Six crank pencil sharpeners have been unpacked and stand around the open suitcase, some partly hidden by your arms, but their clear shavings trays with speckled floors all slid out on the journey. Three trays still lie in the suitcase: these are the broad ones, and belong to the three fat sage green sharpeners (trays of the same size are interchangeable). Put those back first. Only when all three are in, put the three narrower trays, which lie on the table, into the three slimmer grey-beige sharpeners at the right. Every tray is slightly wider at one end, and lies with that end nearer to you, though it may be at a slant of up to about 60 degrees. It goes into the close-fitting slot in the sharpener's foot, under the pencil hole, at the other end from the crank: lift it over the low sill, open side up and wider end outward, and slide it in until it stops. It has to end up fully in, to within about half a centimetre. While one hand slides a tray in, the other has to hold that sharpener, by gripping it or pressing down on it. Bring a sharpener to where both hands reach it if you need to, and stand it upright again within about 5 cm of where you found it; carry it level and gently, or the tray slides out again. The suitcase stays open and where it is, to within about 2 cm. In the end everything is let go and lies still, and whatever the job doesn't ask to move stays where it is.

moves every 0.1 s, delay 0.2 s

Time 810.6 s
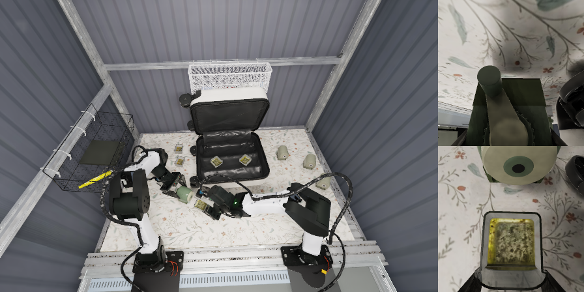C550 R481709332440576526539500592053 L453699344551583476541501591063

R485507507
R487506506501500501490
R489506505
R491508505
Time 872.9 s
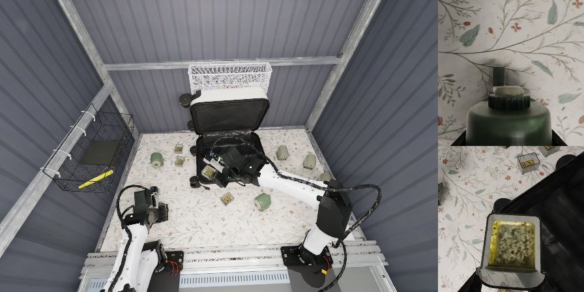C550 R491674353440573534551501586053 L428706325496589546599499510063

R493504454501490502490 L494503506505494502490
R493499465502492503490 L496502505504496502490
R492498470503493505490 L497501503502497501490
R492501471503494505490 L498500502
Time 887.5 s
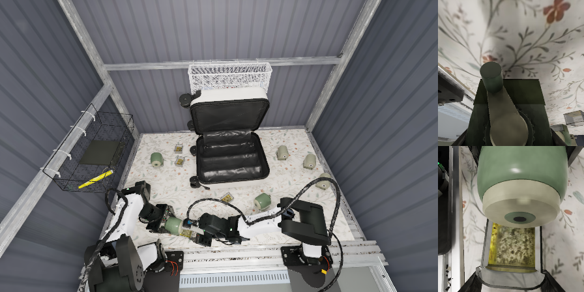C550 R468709304426566511514499599053 L446699307546588491520499598063

R503485500500500500490 L499500497
R503485500 L499500497
R503485499 L500500497
R502487500 L500500497
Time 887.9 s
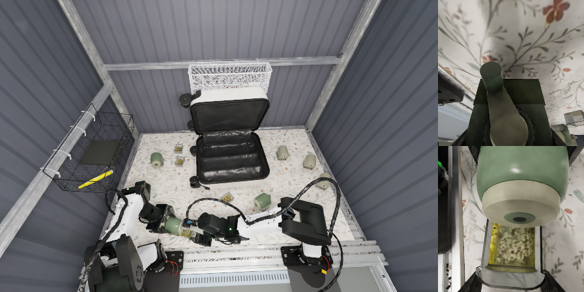C550 R468709304427568511514499599053 L446699307546588491521499598063

R501489500 L500500497497501501490
R500489500 L500500498496500501490
R499490500 L500500499496500501490
R497491501
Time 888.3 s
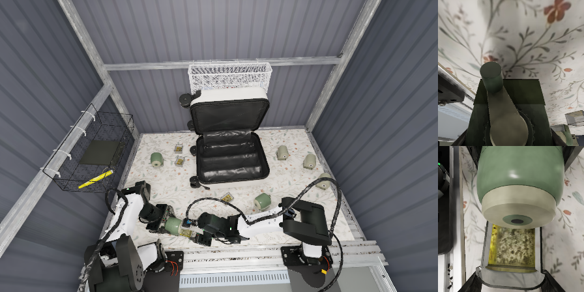C550 R468708304427568511514499599053 L446699307546588490521500598063

R495492502
R493494502 L500500498502499500490
R490495502 L499501497506499499490
R489496503500501500490 L500501497505499499490
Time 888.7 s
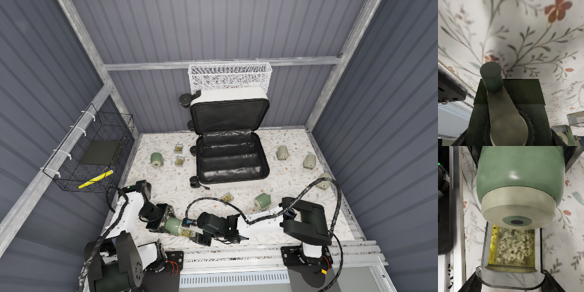C550 R467708304428568511514499599053 L446699307546588488522501598063

R490499502 L501503496503500499490
R491500502499500498490 L503503498
R493501502 L503504498498500498490
R497501501 L503504498
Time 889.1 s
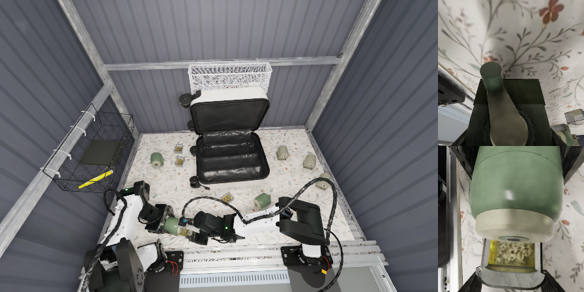C550 R464707305427568512515498599053 L446698307545589493522497598063

R497501500 L503503499
R496500501 L503503500498499499490
R495500501 L503502500
R495500501 L502502500
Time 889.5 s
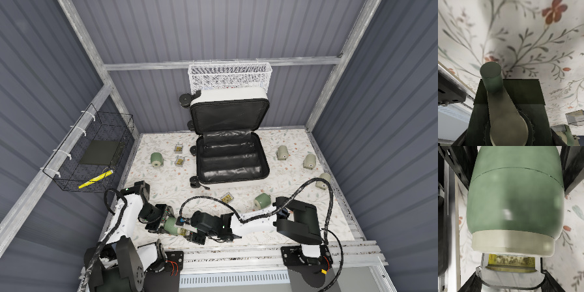C550 R461707305428568512515498599053 L446698307545589491522499598063

R494499502 L502502500
R494499502 L502502500
R493499502 L502501500
R493499502 L502501499
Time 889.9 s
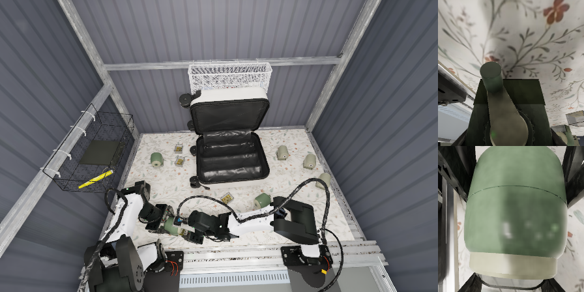C550 R459707306428569512515498599053 L446699307545589491522499598063

R492498502
R492498502
R491498502
R494497502
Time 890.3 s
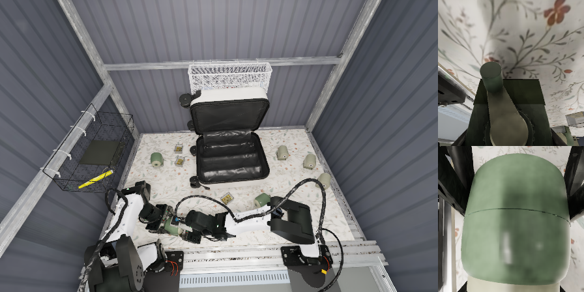C550 R457708306429569512515498599053 L446699307545589491521500598063

R496497501
R498497500 L501499499
R498497500 L501499499
R498497500
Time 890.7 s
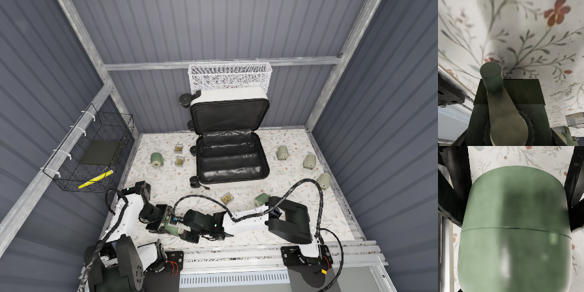C550 R456708306429569512515498599053 L446699307545589491521500598063

R498497500
R498497500
R498497500
R498497500
R498497500
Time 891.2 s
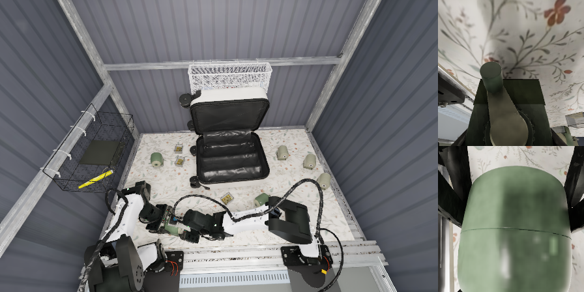C550 R456708306429570512515498599053 L446699307545589491521500598063

R498498500
R498498500
R498498500
R498498500
R498498500
R498498500
R498498500
R498498500
R498498500
R498498500
R499498501
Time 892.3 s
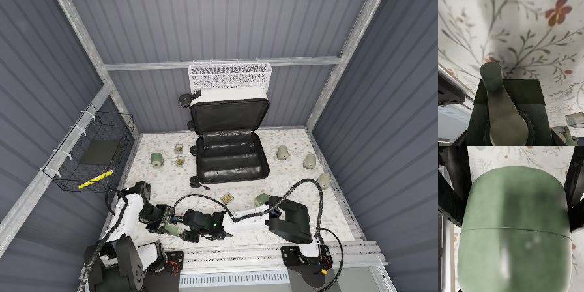C550 R456708306429570511515499599053 L446699307545589490521500598063

R499498501
R499498501
R499498501
R499498501
R499498501
R500498500
R502498500 L500499499
R502498500
R502499500
R502499500
R502499500
R502499500
R502499500
R502499500
R502499500
R502499500501501500527
R502499500501500500527
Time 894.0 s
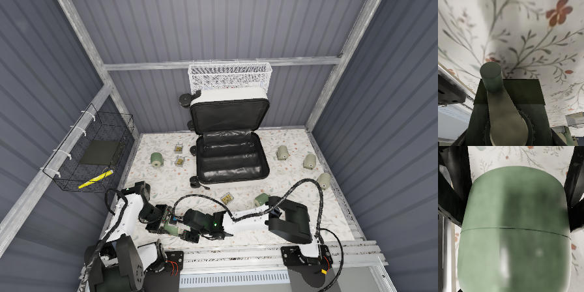C550 R456708306429570511514499599053 L446699307545589490521500598063

R502499501501501500518
R508505500500501496500 L496503502501501503490
R513507499500501495500 L493504505502501505490
R515506499500501495500 L494504504502501504490
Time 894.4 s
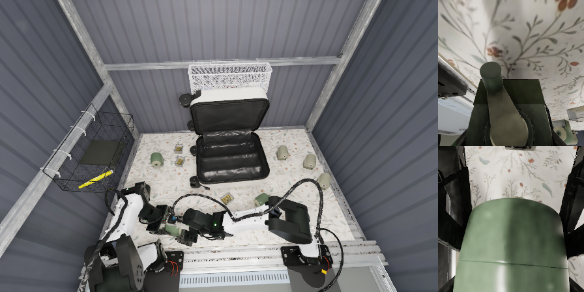C550 R453705306426566510513500599079 L448698306549586489521501598063

R522501497500501495500 L493504504502500504490
R526495495500501496500 L493504505502500504490
R532488493500501496500 L493503505501501503490
R535487492500500496500 L493502506501501500490
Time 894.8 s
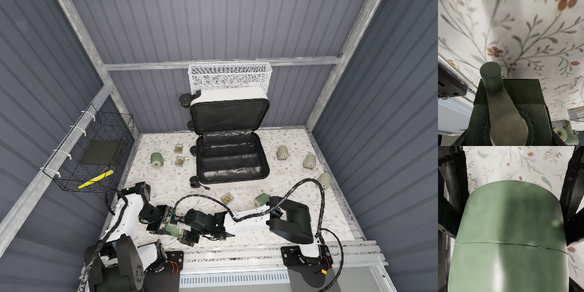C550 R455706306427567511514500599079 L448698306549586489521501598063

R537489491499500495500 L499497509500506497490
R539494491499500494500 L505493513501509496490
R535500491499500493500 L512488516501515496490
R531505493498500492500 L517487515501518495490
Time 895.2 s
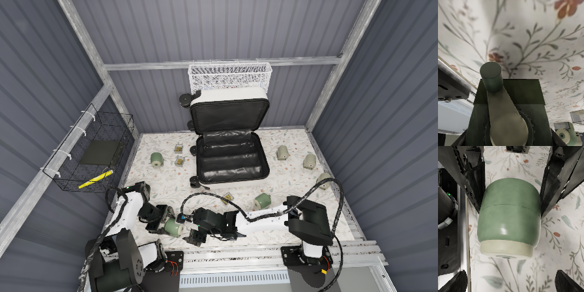C550 R464698305424564512514499599079 L447699307549586486525502597063

R522510495498500492500 L516487513500519495490
R518514496498500491500 L513488511499519496490
R515515495498500491500 L509489510498520497490
R515515495498500491500 L505491509498521498490
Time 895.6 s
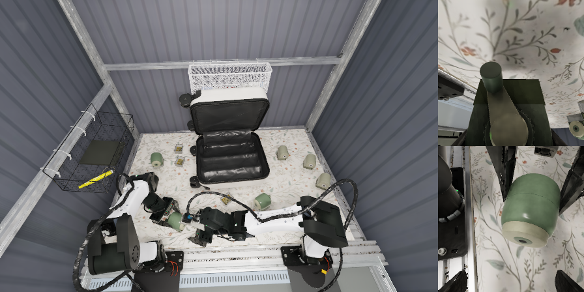C550 R468694304424564512514499599079 L450696312547585477544500590063

R514514496498500492500 L499494508499521499490
R513513496499500493500 L493495506499522501490
R512511497499500494500 L488497505499523502490
R509508498499500495500 L485497505499523502490
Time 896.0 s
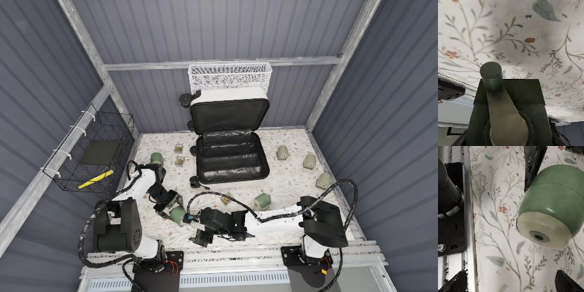C550 R470696304425566511514499599079 L452694317543585468562499579063

R505504499499500497500 L480499505499524502490
R502502499 L477500505499524502490
L472502505499525503490
L469503505499525503490
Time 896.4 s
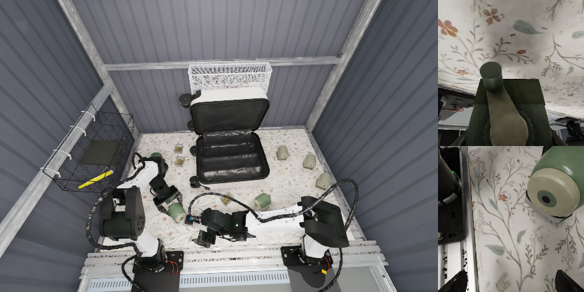C550 R472698303429569511514499599079 L449694321535586462576498566063

L463505506500524503490
R499498500 L460506506500524503490
R499498500 L469503502499518503490
L473506501499516503490
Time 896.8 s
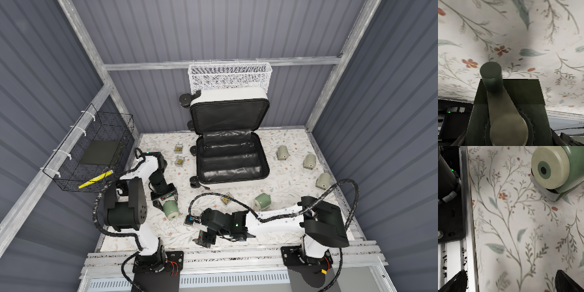C550 R473698303429570511514499599079 L440697326522587457590498544063

L476508501499514503490
L475510502499512502490
L476510504500511502490
L479508505501509502490
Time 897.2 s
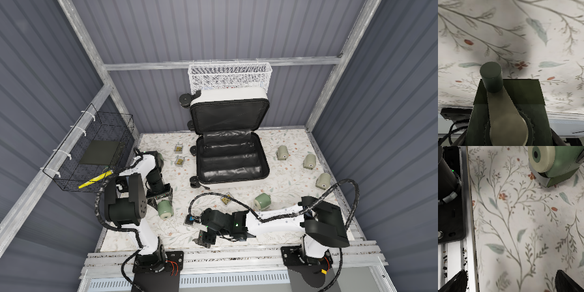C550 R473698303429570511514499599079 L433699326515588454595499530063

L485505504501507502490
L489506503501505502490
L491507502501503502490
L491509502500502502490
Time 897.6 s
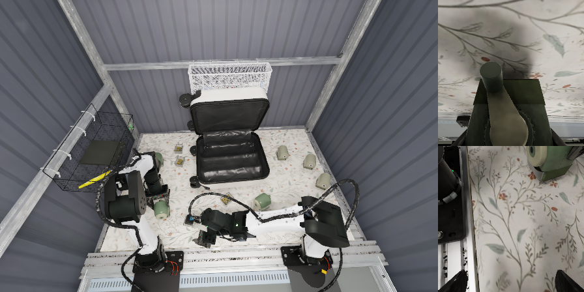C550 R473698303429570511515499599079 L429702327512588454597499523063

L491510500499502502490
L491511498498502502490
L492509497498502502490
L493507495498501502490
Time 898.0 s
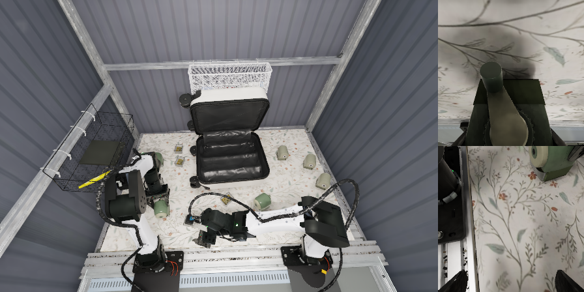C550 R473698303429570511515499599079 L428704329511589456598498520063

L494505494497501502490
L494504494497500502490
L494503494497500502490
L494503494497500502490
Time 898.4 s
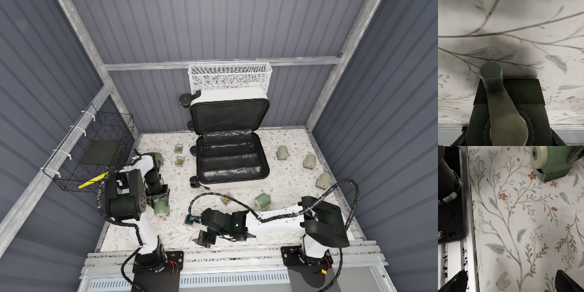C550 R473698303429570511515499599079 L428705330510589456598498519063

L495503494497500502490
L497502496
L498501497
L499501498
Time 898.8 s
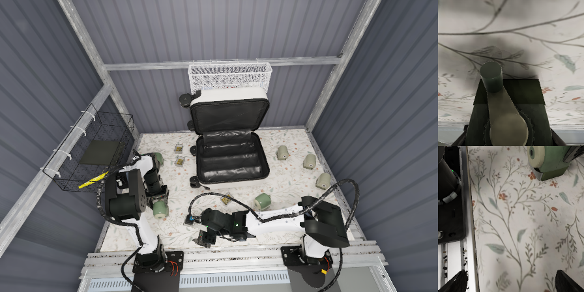C550 R473698303429570511515499599079 L426705329509589455598500519063

hold
hold
L500501500500500500515
L501501500500500500515
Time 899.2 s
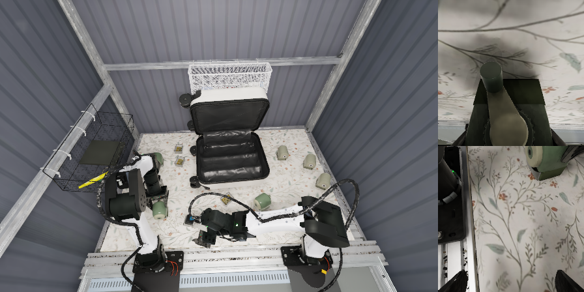C550 R473698303429570511515499599079 L426705328508588454598501519063

L501501501501500500511
L501500502
L500499503
L500499503
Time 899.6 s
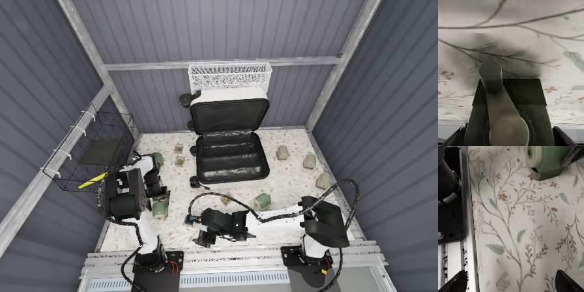C550 R473698303429569511515499599079 L426706327508588453598501519076

L500500503508500501500
L500500503514500502500
L500499503520500503500
L500497506526500504500
L499499510528500504500
L499500511529500505500
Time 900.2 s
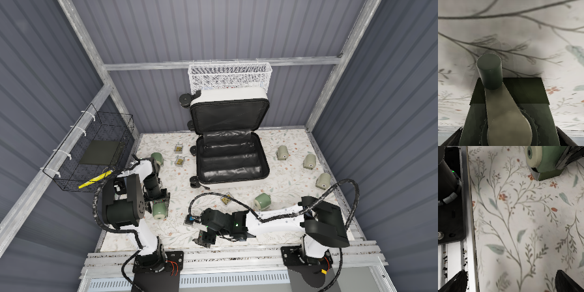C550 R473698303429569511515499599079 L426706325507592462598501519076

L499501514529500505500
L498500516530500505500
L497499517530499505500
L497498518531499505500
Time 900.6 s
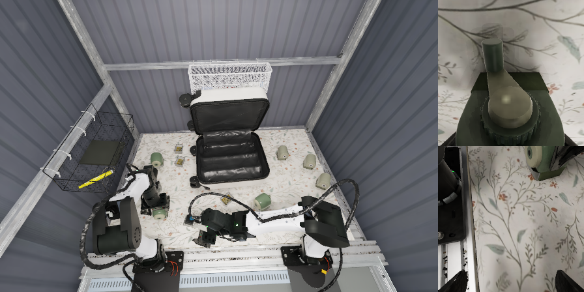C550 R473698303429569511515499599079 L427707323503599486598500519076

L498497519531500505500
L497496520531500505500
L497494521532499505500
L497493521532499506500
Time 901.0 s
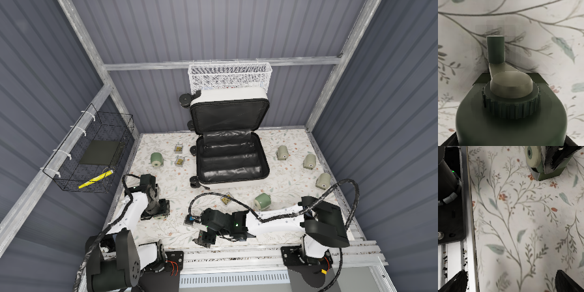C550 R473698303429569511515499599079 L427708322498599510598500519076

L497491522531499505500
L497489522530500505500
L497488523523500504500
L497487522516500503500
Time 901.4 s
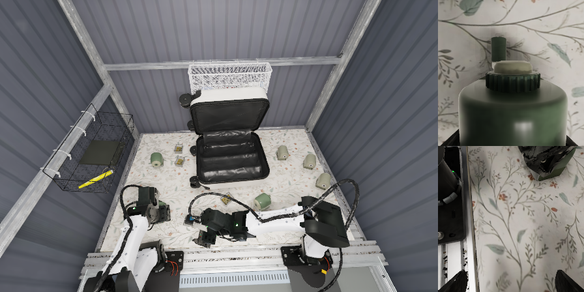C550 R473698303429569511515499599079 L427710321494594534598500520076

L498487522512500502500
L498488520510500501500
L499488519510500501500
L499488518509500501500
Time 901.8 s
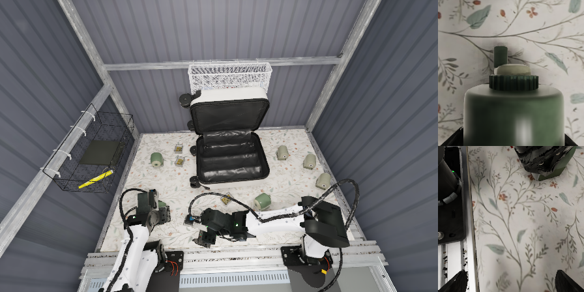C550 R473698303429569511515499599079 L426710323492590543598500520076

L499489516508500501500
L499491512507500501500
L499493509505500501500
L499495505503500501500
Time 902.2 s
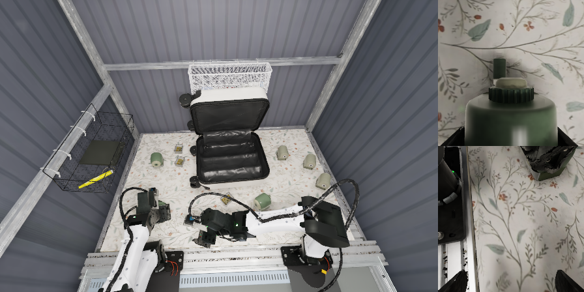C550 R473698303429569511515499599079 L426708325491588547598499520076

L499497503
L500497501
L500498501
hold
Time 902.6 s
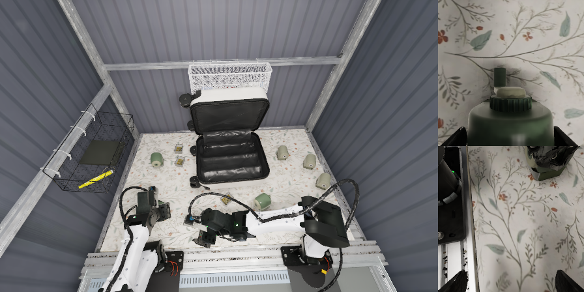C550 R473698303429569511515499599079 L426707327490586549598500520076

hold
hold
R511498504500504499500 L500498500500500500493
R521497508500508497500 L500498500500500500493
R535495513499512495500 L500499500500500500486
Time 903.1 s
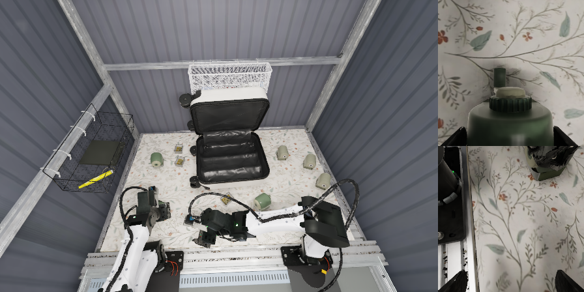C550 R473698303429569511515500599079 L426707327490586550598500520075

R547500515498514492500 L500499500500500500486
R554507518497516490500 L500500499500500500486
R543513514497513490500 L500500499500500500486
R544515513497513489500 L500500499499500500493
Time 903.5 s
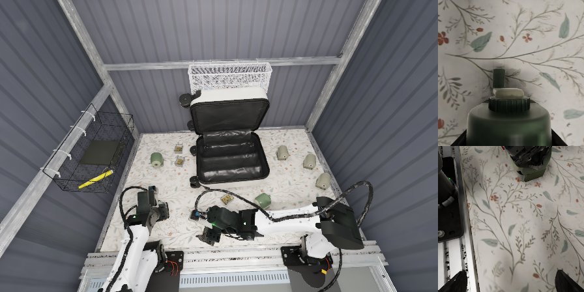C550 R479691306429568517523500597079 L426707327490586550598500520063

R547514514496514489500 L500499499499500500493
R555513517496516488500 L500498499499500499493
R544512513497513490500 L500497500
R544513512497513489500 L500495501
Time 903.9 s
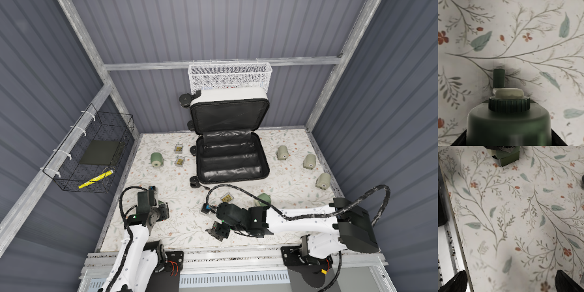C550 R490690310434571524535501594079 L426707327490586549598500520063

R548516512495514488500 L501493502500501500490
R556515515495516487500 L501491503499501499490
R546514511496512489500 L500492503
R546515510495512489500 L500491503
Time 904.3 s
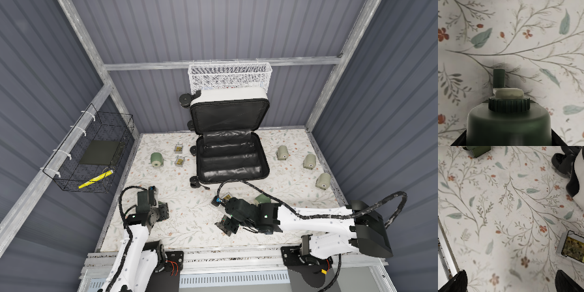C550 R498688314439574530545501589079 L426707326490587548598500520063

R549517510494513488500 L500490501498500499490
R556516513494516487500 L500488502
R545515507495512489500 L500490502
R546516506494512489500 L496495499499500499490
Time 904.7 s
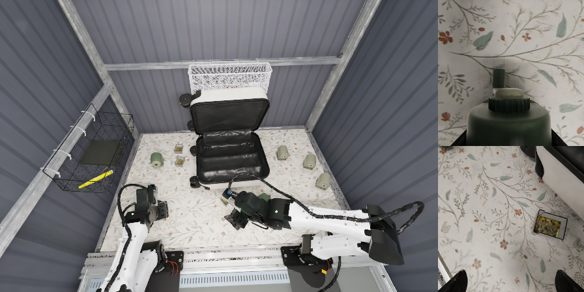C550 R511686320447577536558502581079 L426703327491588546598500520063

R550518507493512488500 L493498495498500499490
R557517511492515488500 L490498495498500499490
R544516505493511489500 L494497498
R543517502492510489500 L494500497500503499490
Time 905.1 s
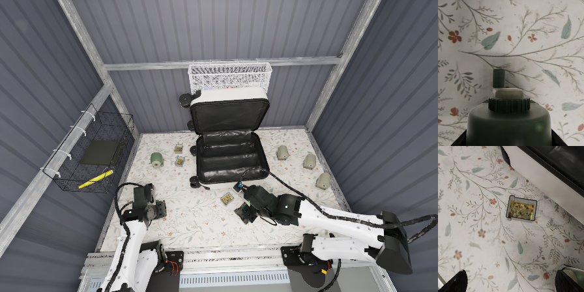C550 R522684325455579541569502573079 L424702326489589544597500523063

R546517502491511489500 L493503496501504499490
R553514507490513490500 L490506494501504499490
R541512502491509491500 L495507495501504499490
R539512499491508492500 L496510494501505499490
